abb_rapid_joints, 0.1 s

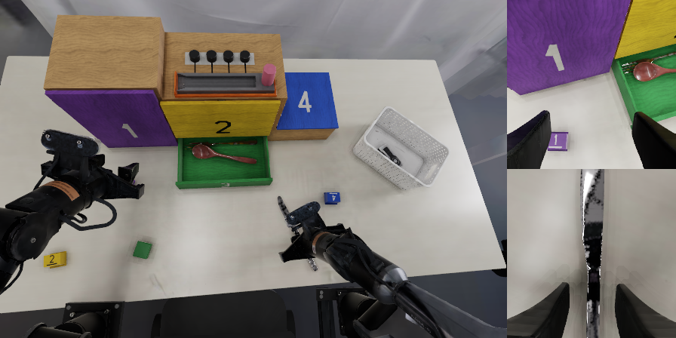R joints 35 83 -21 -2 23 13, 169 -193 28, 16 8 -98, 37 -93 -1, 33. L joints -15 69 -47 -4 32 4, 319 205 209, 62 -18 -76, -28 -96 0, 60. Camera 150 -6 707, 29 -10 -95, -5 -99 9
T_ROB_R: MoveAbsJ [34.8,82.5,-20.7,-2.0,22.5,13.2], vmax, fine, tool0;
T_ROB_R: g_MoveTo 33.5;
T_ROB_L: MoveAbsJ [-14.7,69.4,-46.9,-4.3,32.2,4.4], vmax, fine, tool0;
T_ROB_L: g_MoveTo 60.5;

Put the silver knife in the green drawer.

T_ROB_R: MoveAbsJ [35.2,87.2,-19.7,-3.8,17.4,15.3], vmax, fine, tool0;
T_ROB_R: g_MoveTo 34.0;
T_ROB_L: g_MoveTo 61.0;
